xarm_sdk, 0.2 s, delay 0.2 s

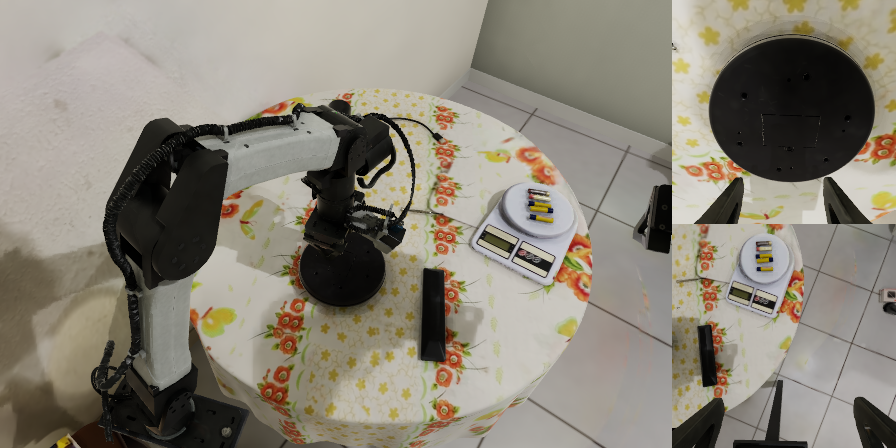R 278 -314 312, 48 1 -88, 1 -100 -1, 93. L 326 110 88, 3 1 -100, -99 11 -3, 59. Camera -113 -15 712, 60 17 -78, 27 -96 0
right.set_servo_cartesian([277.5, -313.9, 311.8, -179.7, -28.5, 0.6])
right.set_gripper_position(840)
left.set_servo_cartesian([326.0, 109.6, 88.0, -178.2, 0.7, -96.5])
left.set_gripper_position(537)

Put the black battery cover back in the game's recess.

right.set_servo_cartesian([277.6, -313.9, 311.9, -179.7, -28.4, 0.6])
right.set_gripper_position(850)
left.set_servo_cartesian([321.1, 106.4, 85.5, -179.7, 0.0, -97.0])
left.set_gripper_position(546)
